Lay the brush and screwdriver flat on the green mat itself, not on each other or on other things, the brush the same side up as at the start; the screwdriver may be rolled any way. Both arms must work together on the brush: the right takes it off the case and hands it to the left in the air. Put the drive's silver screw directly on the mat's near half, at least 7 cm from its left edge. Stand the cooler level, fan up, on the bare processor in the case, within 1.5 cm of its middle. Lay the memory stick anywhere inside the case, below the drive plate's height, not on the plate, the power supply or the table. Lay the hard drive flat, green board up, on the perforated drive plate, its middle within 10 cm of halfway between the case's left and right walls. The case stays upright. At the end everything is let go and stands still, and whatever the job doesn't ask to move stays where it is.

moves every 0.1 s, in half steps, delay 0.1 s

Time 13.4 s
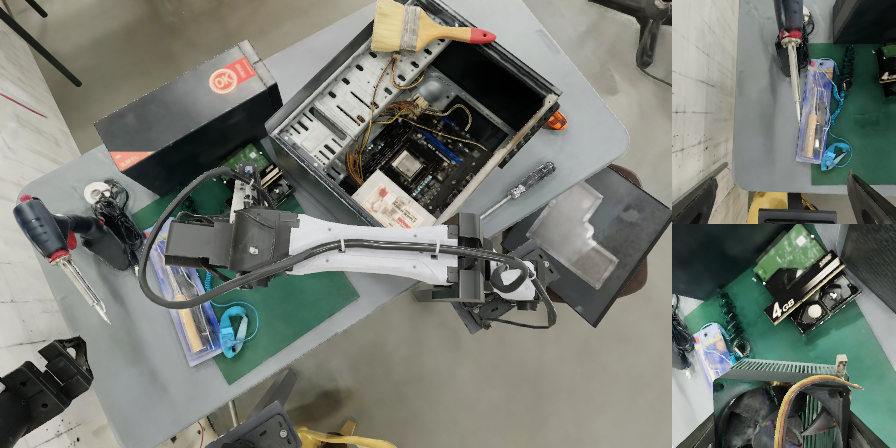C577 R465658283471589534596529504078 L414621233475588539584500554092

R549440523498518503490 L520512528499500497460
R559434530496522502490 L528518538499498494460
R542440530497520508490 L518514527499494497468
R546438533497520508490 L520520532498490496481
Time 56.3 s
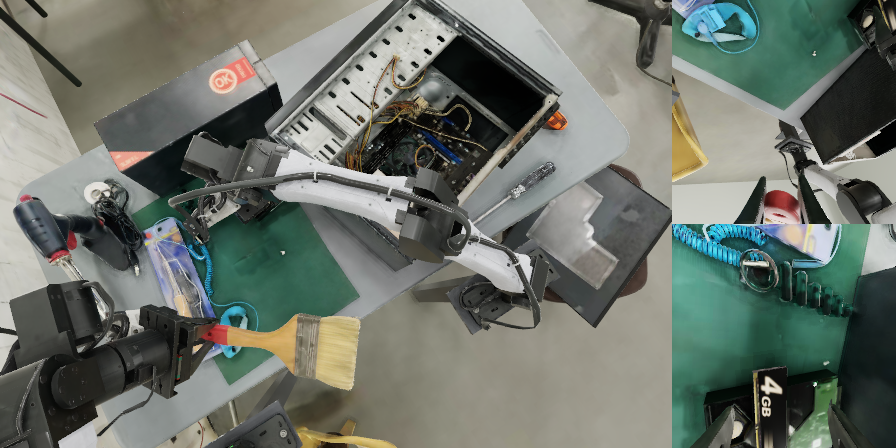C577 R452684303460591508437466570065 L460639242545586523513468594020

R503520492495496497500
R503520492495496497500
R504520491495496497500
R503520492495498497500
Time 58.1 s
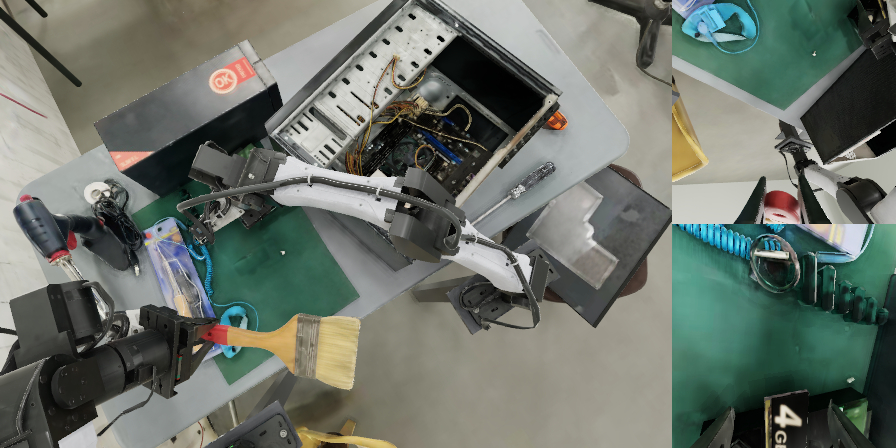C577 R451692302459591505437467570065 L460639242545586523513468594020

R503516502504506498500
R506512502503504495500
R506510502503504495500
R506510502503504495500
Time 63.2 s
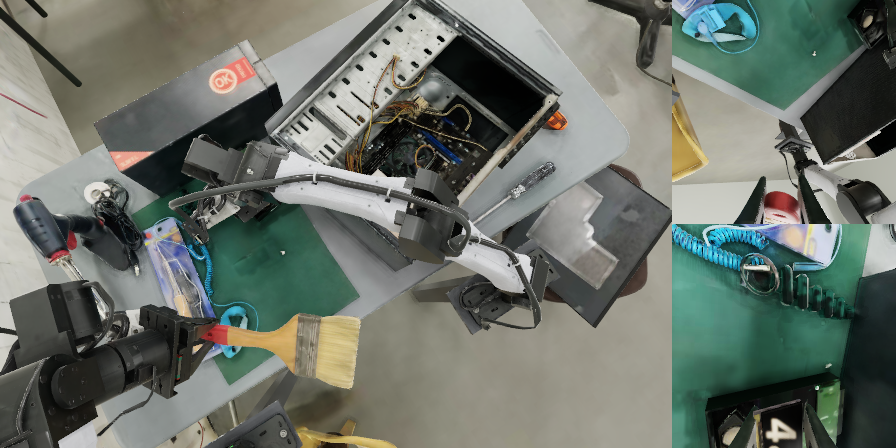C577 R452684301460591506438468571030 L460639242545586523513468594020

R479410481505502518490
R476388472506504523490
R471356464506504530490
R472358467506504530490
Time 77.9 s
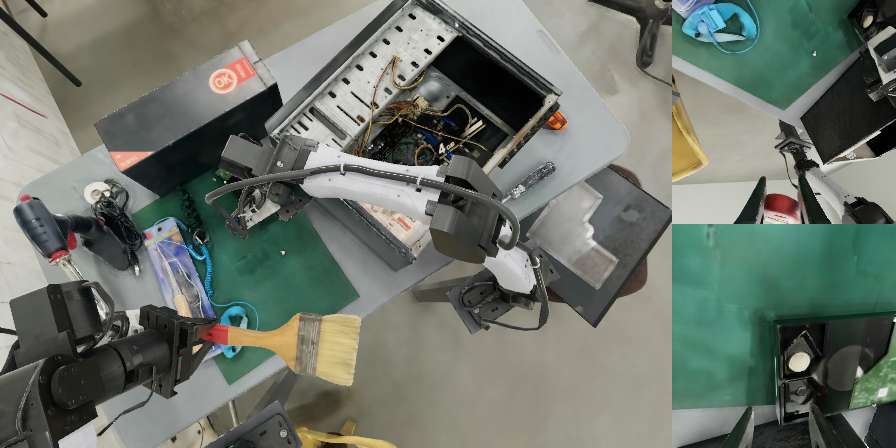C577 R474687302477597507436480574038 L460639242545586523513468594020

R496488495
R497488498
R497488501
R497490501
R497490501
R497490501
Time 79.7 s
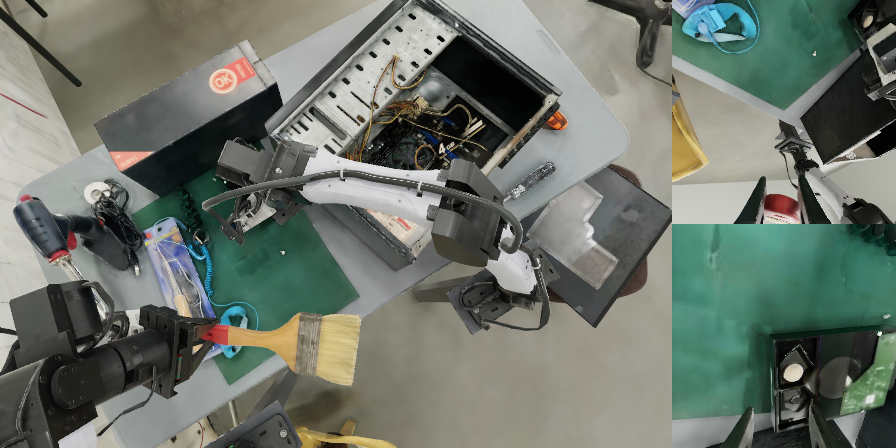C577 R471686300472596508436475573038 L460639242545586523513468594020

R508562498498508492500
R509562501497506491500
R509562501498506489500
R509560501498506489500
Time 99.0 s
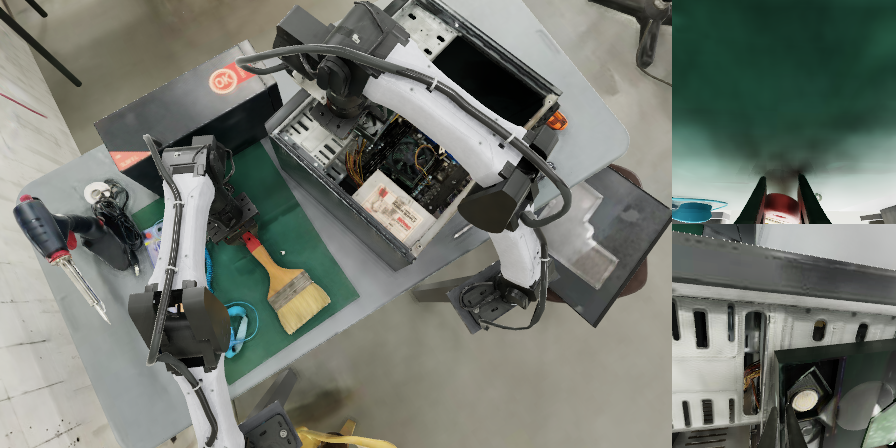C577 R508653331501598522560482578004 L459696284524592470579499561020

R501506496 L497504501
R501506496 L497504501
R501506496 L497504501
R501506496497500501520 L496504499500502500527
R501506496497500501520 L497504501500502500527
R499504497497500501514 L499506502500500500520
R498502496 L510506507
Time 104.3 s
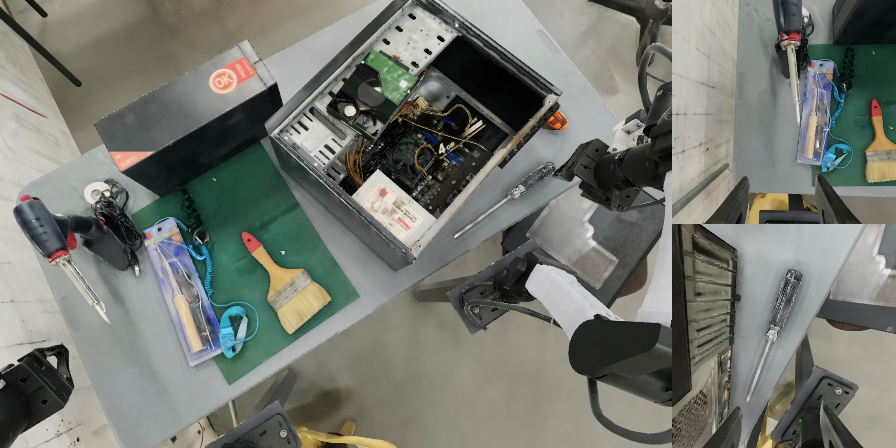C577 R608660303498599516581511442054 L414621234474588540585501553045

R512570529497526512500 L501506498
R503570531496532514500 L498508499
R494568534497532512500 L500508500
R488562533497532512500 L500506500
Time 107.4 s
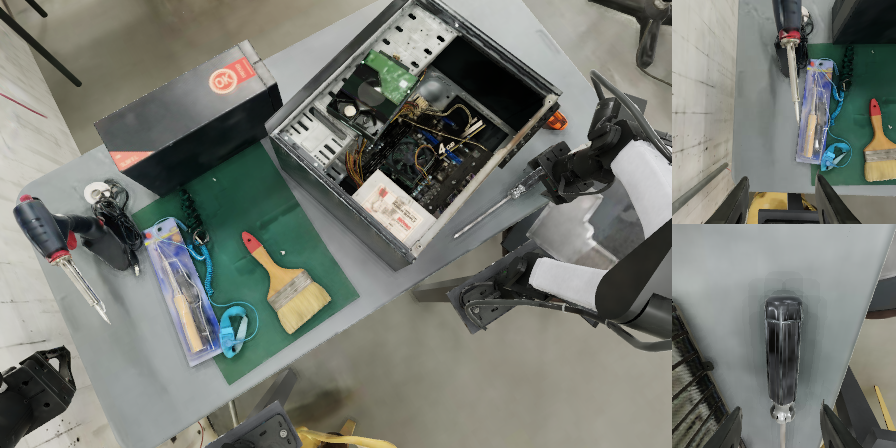C577 R609688313493599513557515419054 L414621233474588539585501553045

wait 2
R498510496
R496520492503502502500
R492532490
R486544478
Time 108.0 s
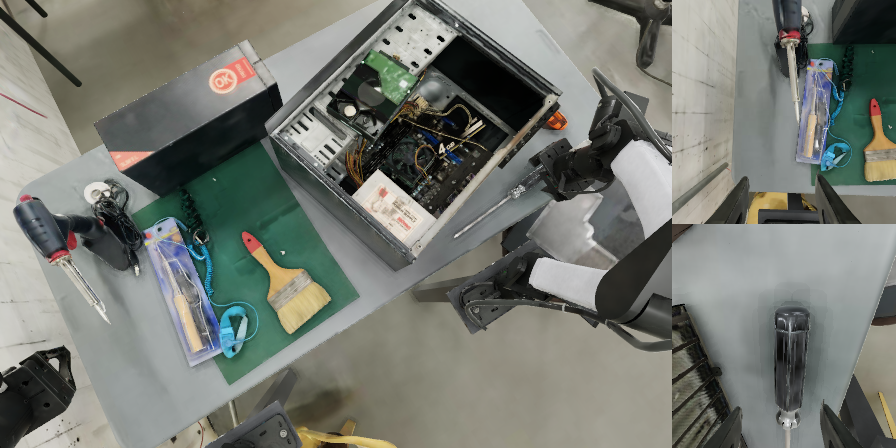C577 R609688316494598517557517420054 L414621233474588539585501553045

R486548478497502505500
R486550481496500507500
R486548481493500507500
R486542478491500506500
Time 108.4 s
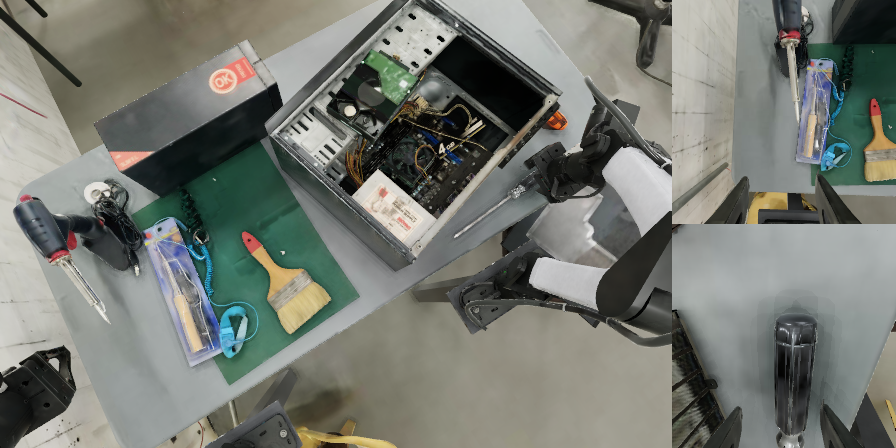C577 R609693317494598520557520420054 L414621233474588539585501553045

R487534477492500504500
R488530478492500504500
R488526478491500503500
R487524477491500503500
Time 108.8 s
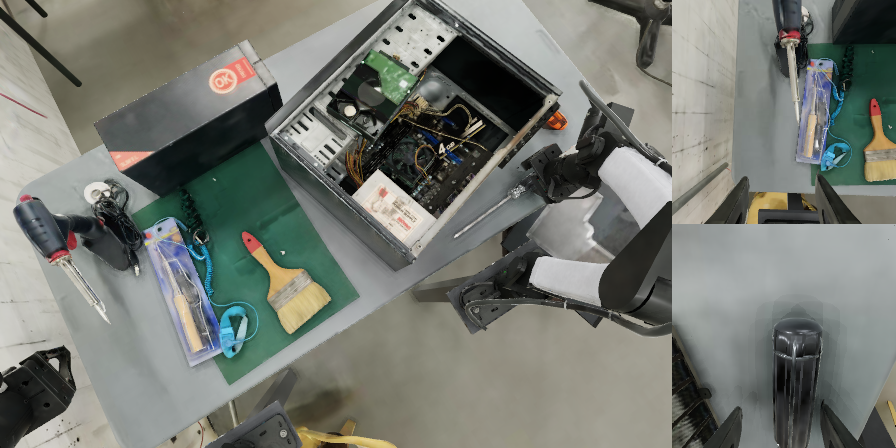C577 R609695317494598520557520420054 L414621233474588539585501553045

R488520478492500504500
R491520477492502504500
R491520477492502504460
R491520477492502504460
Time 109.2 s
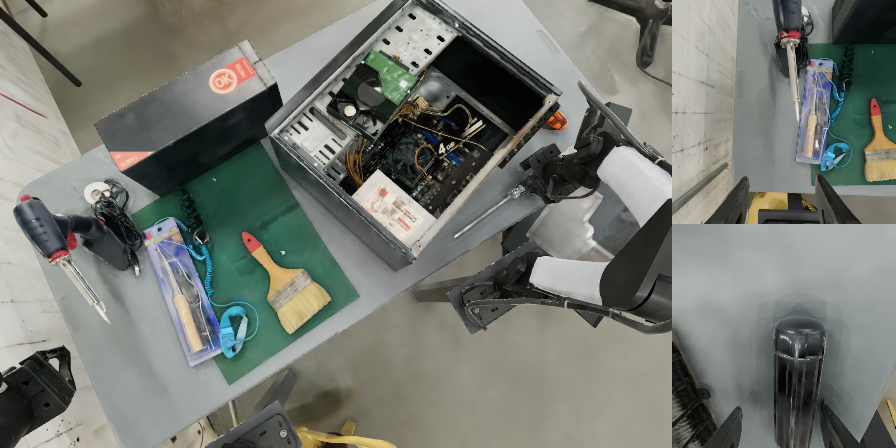C577 R608696316493598519557519420032 L414621233474588539585501553045

R492516480493502503467
R493514481493502503473
R493514481493502503473
R493516481493502503473
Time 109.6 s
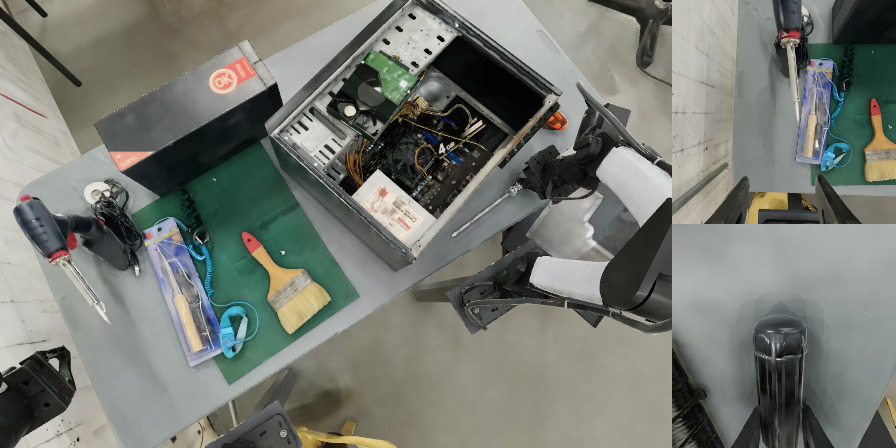C577 R608696316493598519557520420028 L414621233474588539585501553045

R493516481493502503490
R493516481493502503490
R493508481493502503490
R496500481493502503490
R497486479494500501490
R499472480
R501454484
R508440498
R513444516511500495490
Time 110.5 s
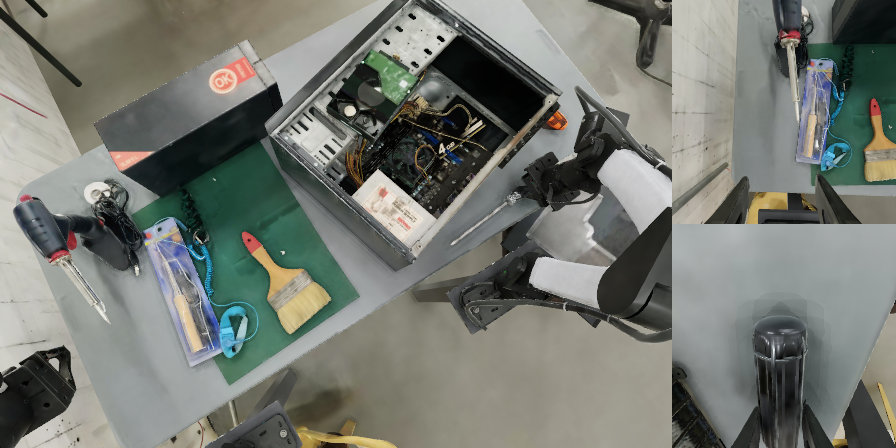C577 R606693309490599510557514419028 L414621233474588539585501553045

R517454525513500494490
R514468522512500496490
R514472519511500495490
R514474519509500497490
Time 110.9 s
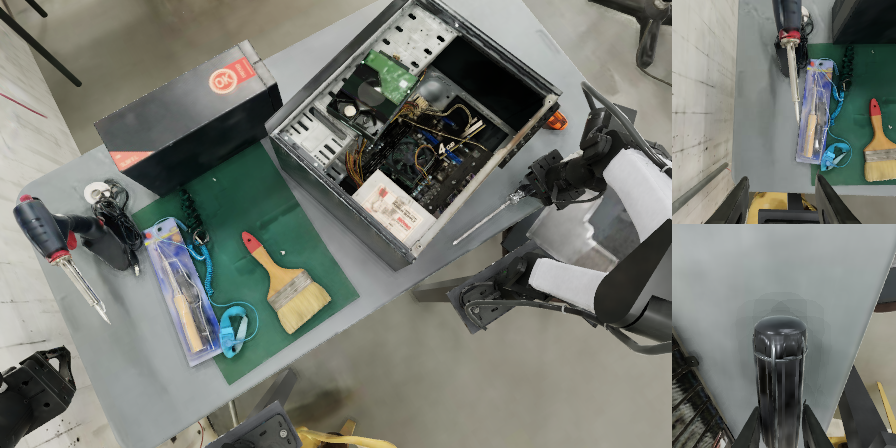C577 R606691311490599512557516419028 L414621233474588539585501553045

R514474519509500497490
R511478517509500497490
R506486509507498497490
R502494504
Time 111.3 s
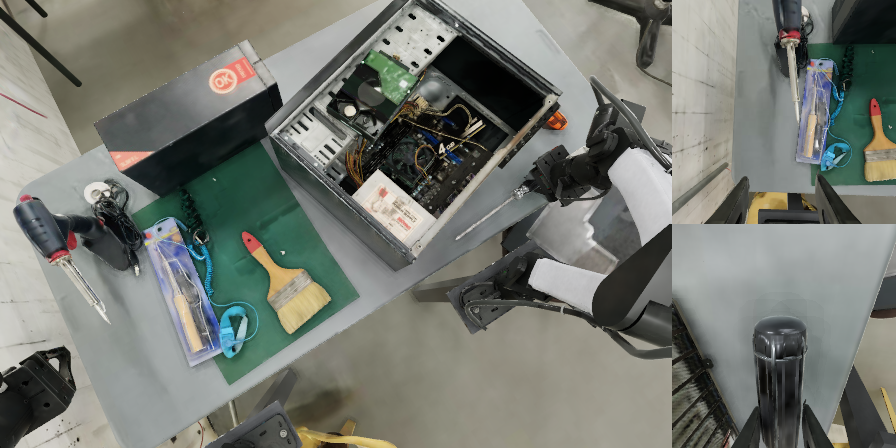C577 R608688313492598517556518419028 L414621233474588539585501553045

hold
hold
hold
hold
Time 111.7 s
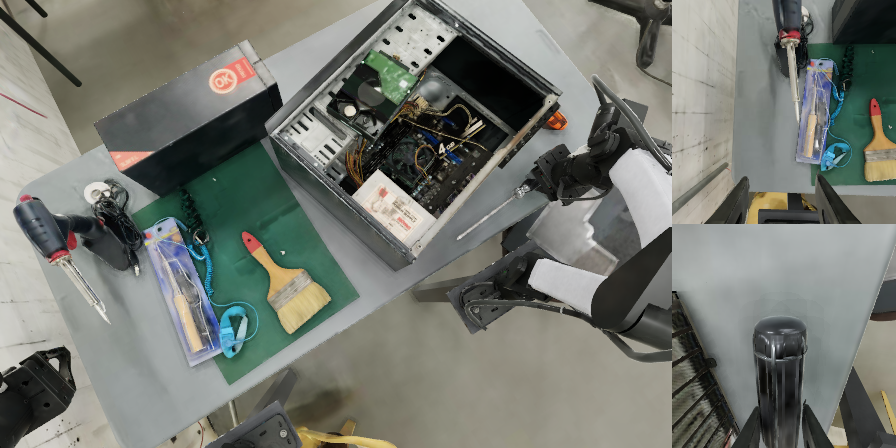C577 R608688313492598517557518420028 L414621233474588539585501553045

R491472489498494499490
R484444477498486499490
R476416475503478495490
R471404478507472493490
R457398471507466493490
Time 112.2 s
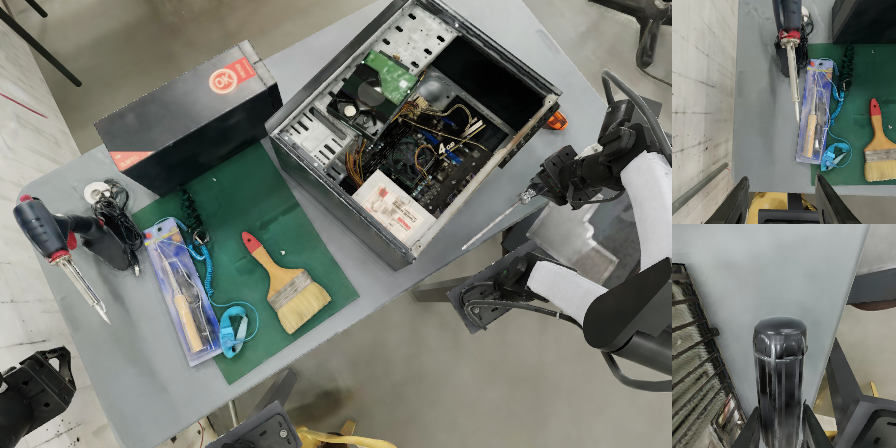C577 R604675307491599514563516424028 L414621233474588539585501553045

R451396465506464492490
R444400461507464490490
R440404460508464491490
R431414456509466494490
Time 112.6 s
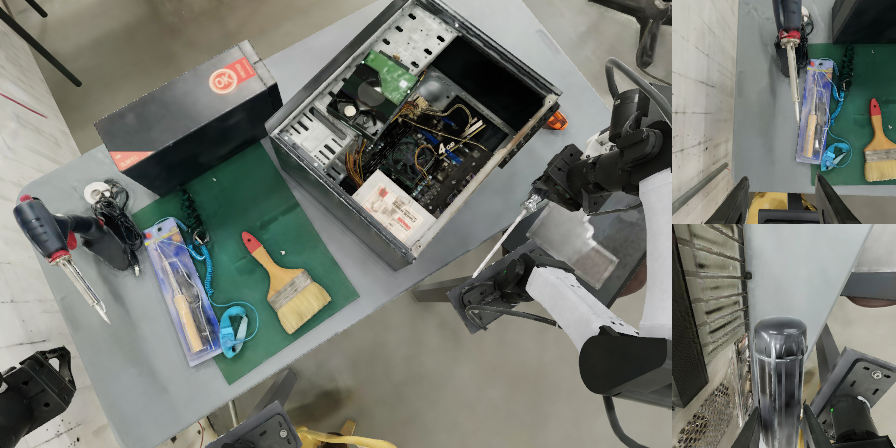C577 R593657299489598514579517440028 L414621233474588539585501553045

R423422456509470494490
R426440463510480499490
R436454470512490503490
R441464473513496506490
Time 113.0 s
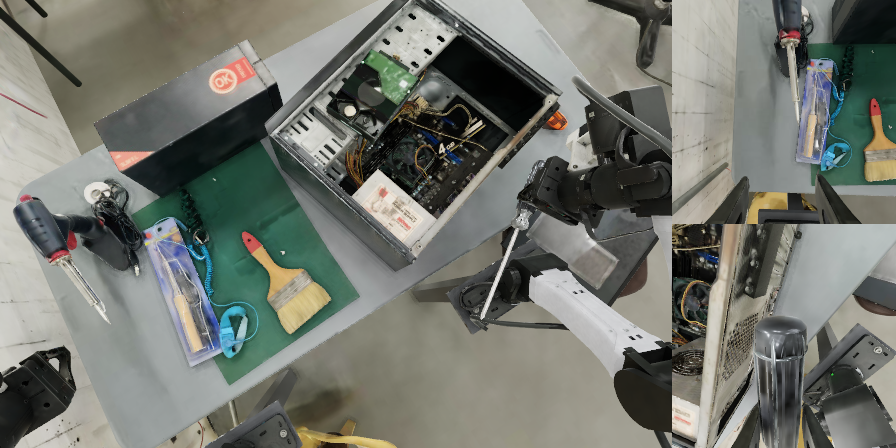C577 R579644291485597518590521462028 L414621233474588539585501553045

R463478483508502503490
R461482483503504502490
R450482481502500501490
R435478479501494503490
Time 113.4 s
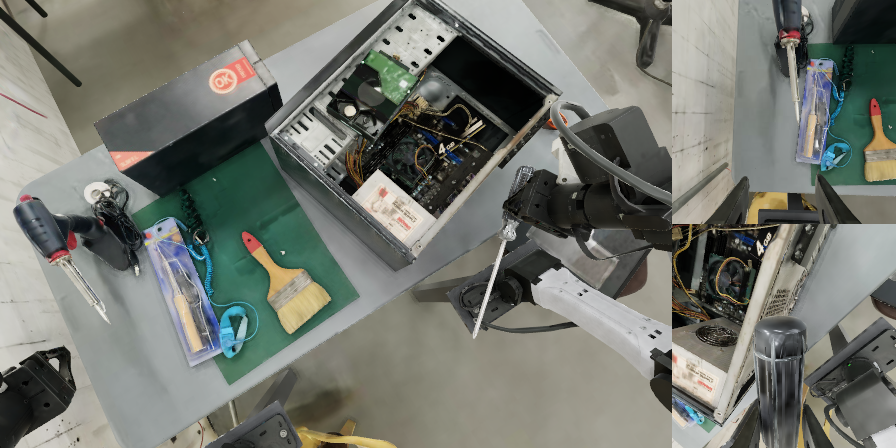C577 R570639285478595521592527472028 L414621233474588539585501553045

R457490488
R455494492496504495490
R443494489496498492490
R426492485496492492490
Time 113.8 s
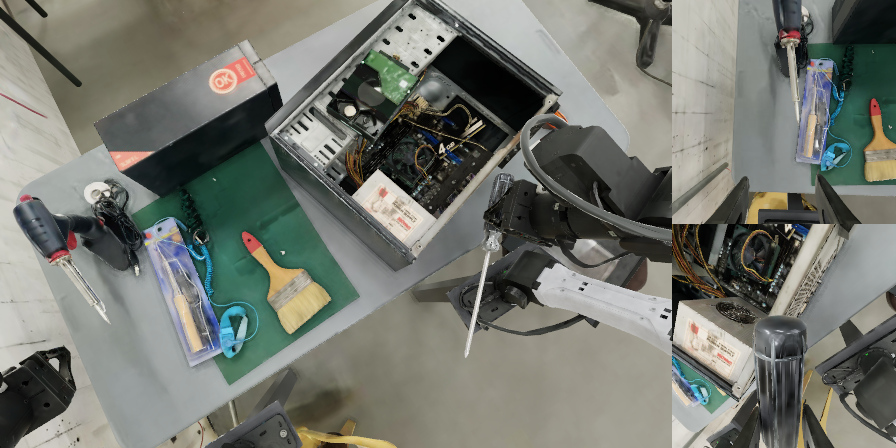C577 R561636281475595517594528479028 L414621233474588539585501553045

R449500493497500493490
R448500492498500492490
R436498491498494492490
R420500487498488489490
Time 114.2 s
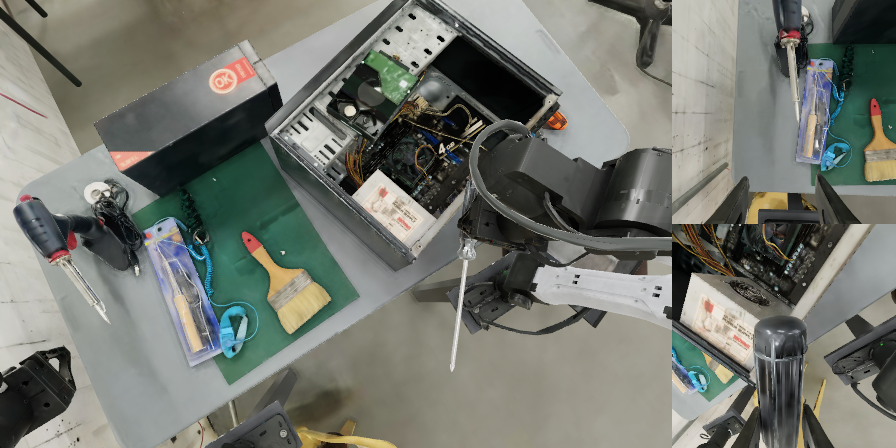C577 R551635278477597511596524484028 L414621233474588539585501553045

R443506491499494490490
R443508491502492489490
R432506491503488492490
R416512490502484487490
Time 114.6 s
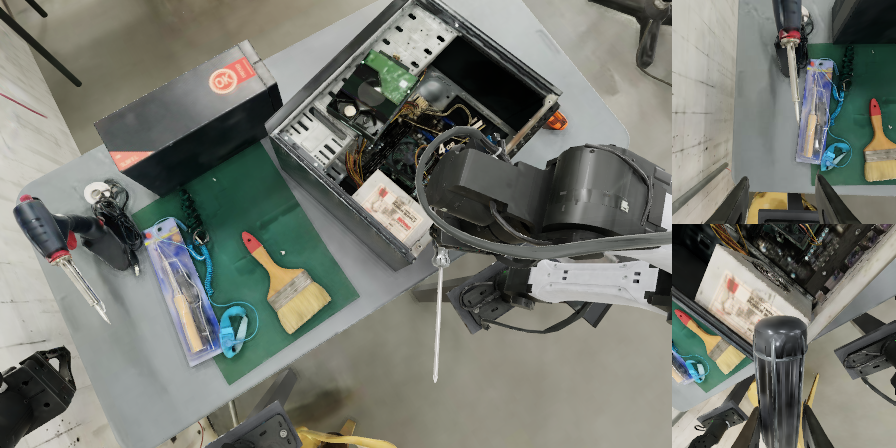C577 R540635276481598507598519492028 L414621233474588539585501553045

R440516494502490489490
R440518494504488491490
R431516492504486493490
R413522493504480493490
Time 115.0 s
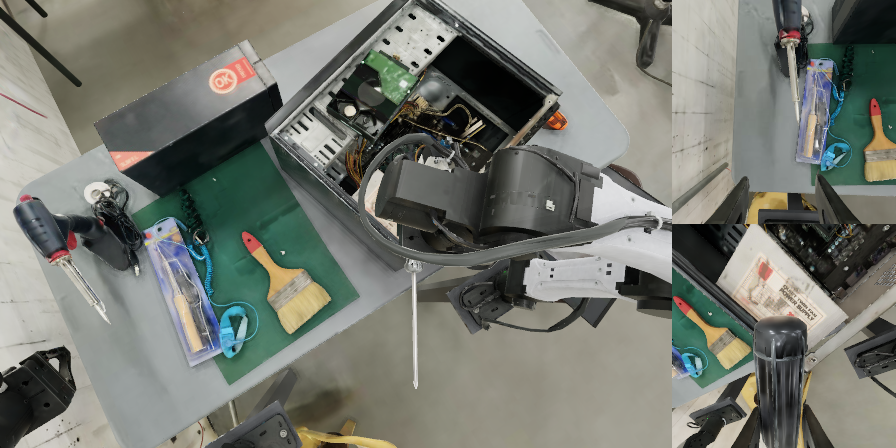C577 R529636274485599504599515499028 L414621233474588539585501553045

R436526496504484493490
R437528497503482495490
R428526496505480496490
R412534495505476496490
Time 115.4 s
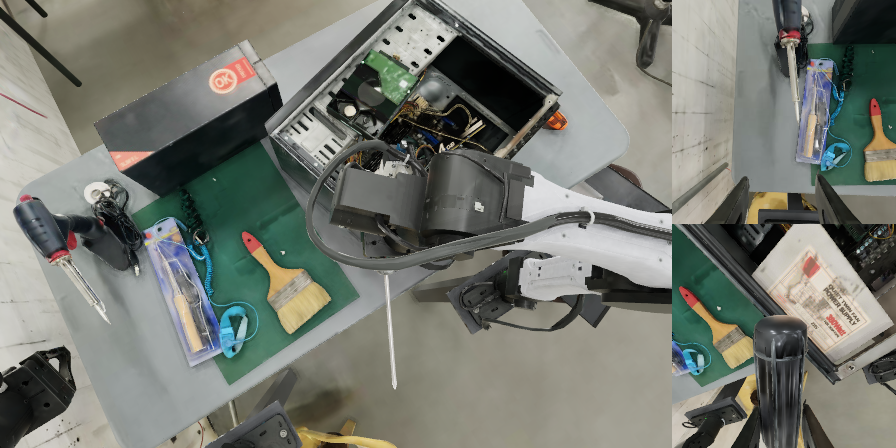C577 R519639274487599503599513507028 L414621233474588539585501553045

R435534493503480495490
R437538497503480495490
R431536500502478497490
R416546500502474497490
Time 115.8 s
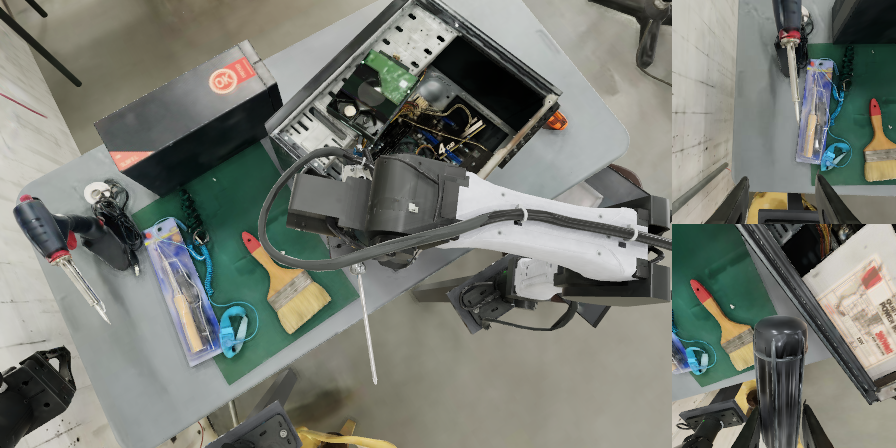C577 R508643275487599503598512516028 L414621233474588539585501553045

R438544495502478494490
R442546497502478494490
R437548501502476497490
R426558506502474497490
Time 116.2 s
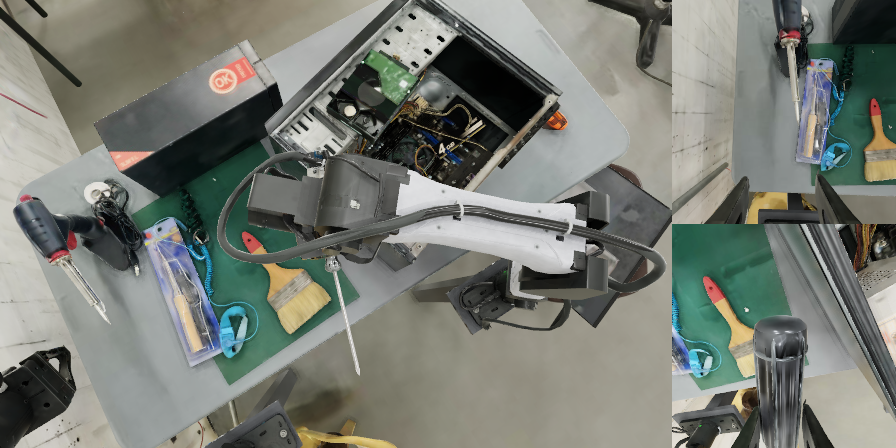C577 R498648276489599502596511525028 L414621233474588539585501553045

R446552502501478496490
R450556507501478496490
R445558514502478497490
R436568520502474497490
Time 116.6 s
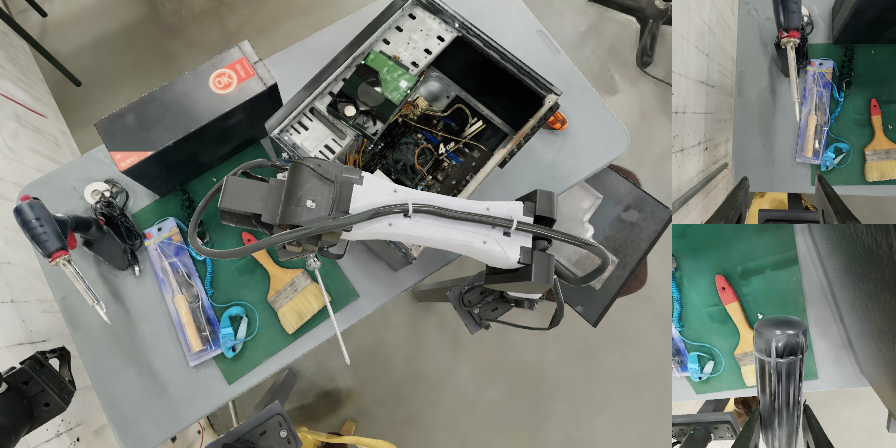C577 R489655277489599500593510536028 L414621233474588539585501553045

R455562518502482494490
R462566525502482494490
R458566530501480498490
R451576537501476498490
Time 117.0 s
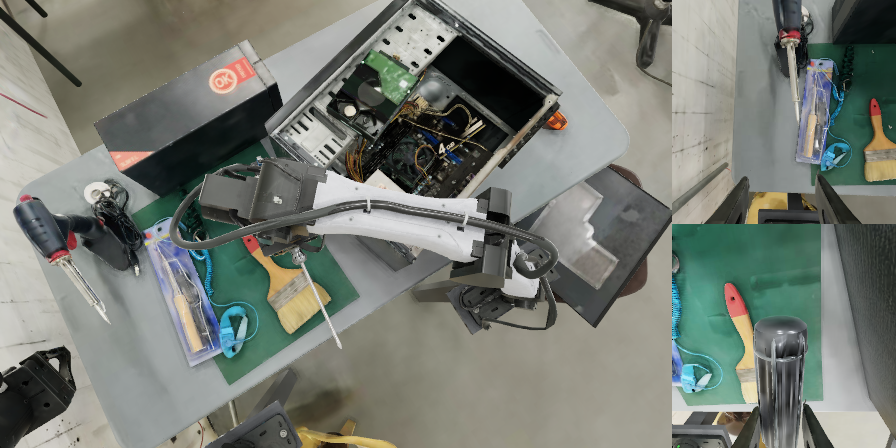C577 R482663281490599500589509545028 L414621233474588539585501553045

R470568528502482494490
R475572527502480494490
R473574530499478497490
R469584539499476497490
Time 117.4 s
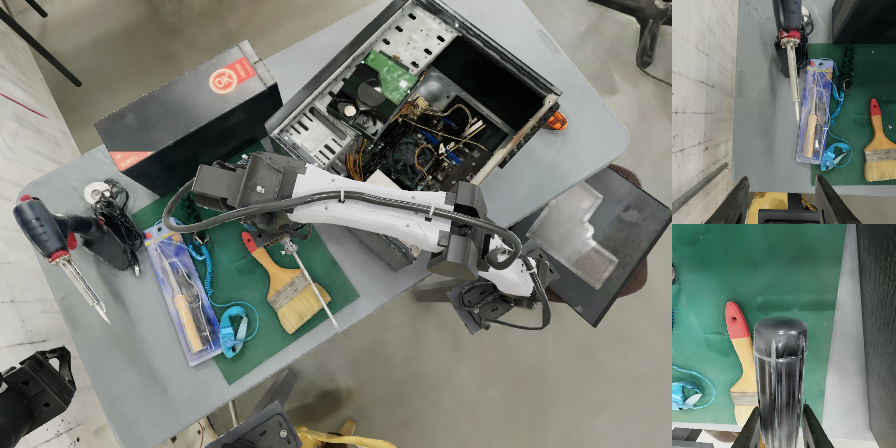C577 R477672286491600499584509553028 L414621233474588539585501553045

R482572531499480494490
R488574526501480496490
R487568520501480498490
R494574520501480496490
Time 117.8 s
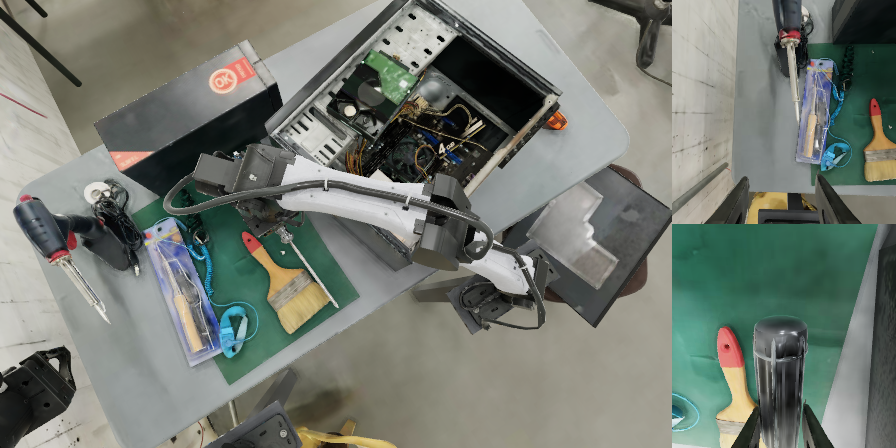C577 R472679292488599499579510561028 L414621233474588539585501553045

R508586517498484489490
R513580509497488486490
R514572500497492486490
R512564496498494489490
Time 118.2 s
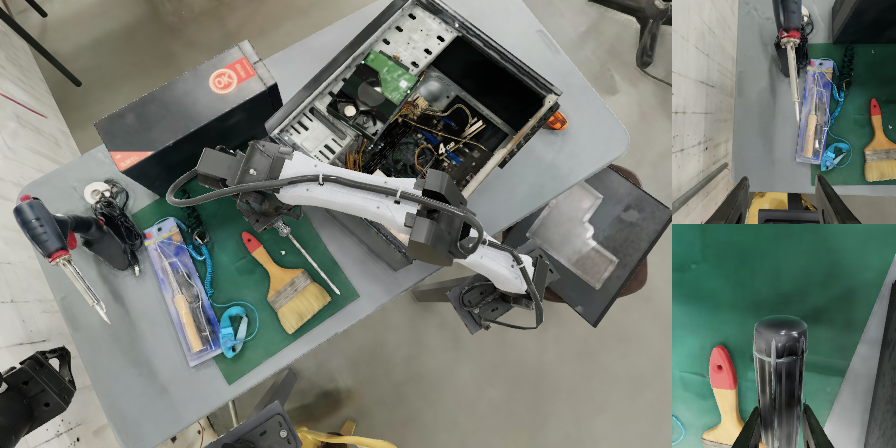C577 R472685295489599498575509566028 L414621233474588539585501553045

R511566495497496491490
R513566494498496489490
R515564496496498488490
R515564496498498489490
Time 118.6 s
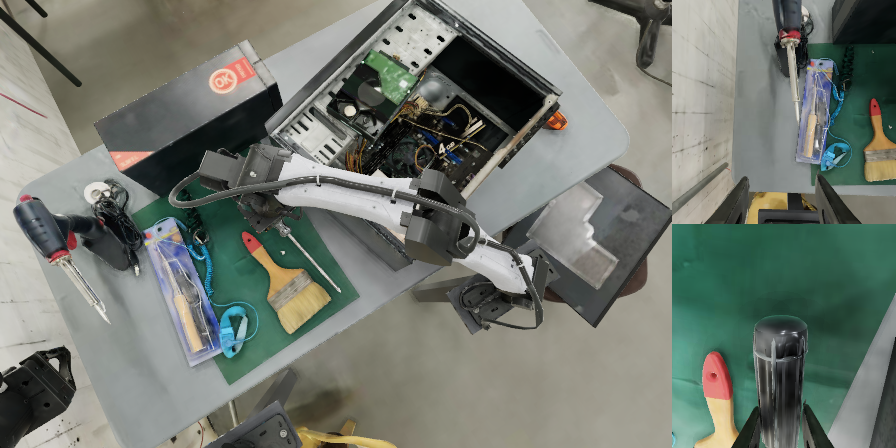C577 R471689295489599498573510567028 L414621233474588539585501553045

R515564496498498489490
R517562497498498489490
R517554497498498489490
R517550497498500489490
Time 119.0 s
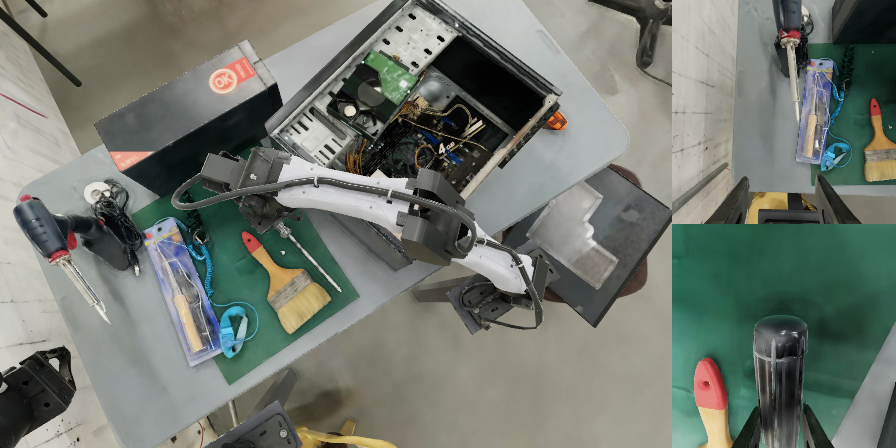C577 R471691295489599498573510568028 L414621233474588539585501553045

R517548497498500489490
R517548497498500489490
R517548497498500489490
R517546497498500489490
R515538496497500491490
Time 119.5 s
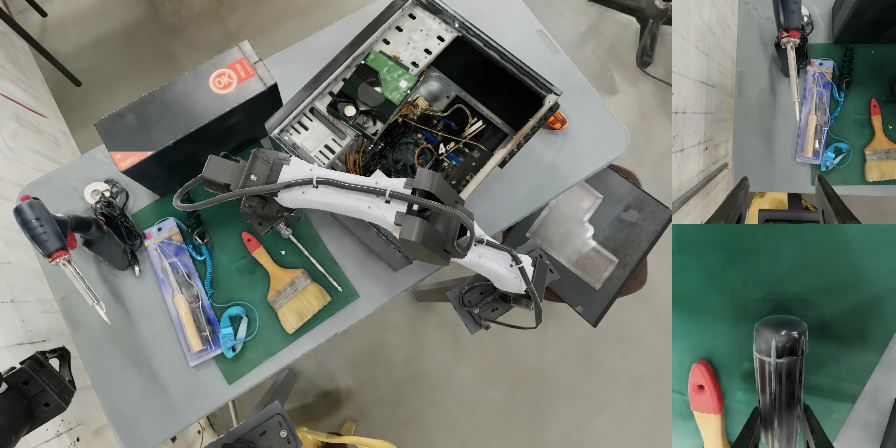C577 R472694294491600497573508568028 L414621233474588539585501553045

R508522498
R504510501
R504510501
R504510501499500497520
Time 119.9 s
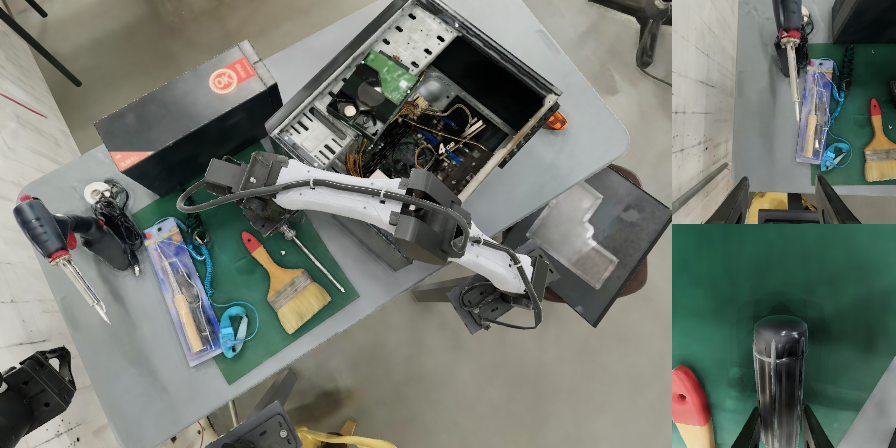C577 R473696294492600497573508568028 L414621233474588539585501553045

R504510501499500497520
R503510499499500497517
hold
hold
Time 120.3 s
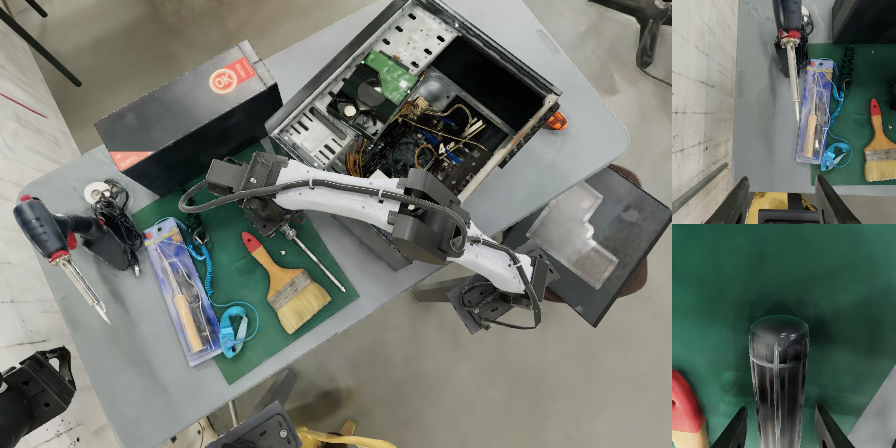C577 R474697294493600497573507568047 L414621233474588539585501553045

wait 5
R496474499
R493450500
R486424500502500508500
R474404500505500518500
